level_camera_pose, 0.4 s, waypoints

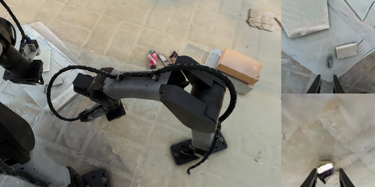R -87 671 203, 0 100 1, -41 -1 91, 38. L -339 561 272, 1 100 0, 100 -1 3, 22. Camera 697, 2 92 38, 100 -2 0
R478668301500600501459499591038 L415640318501600500600499503022

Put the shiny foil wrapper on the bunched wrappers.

R479673300500600499460501591039
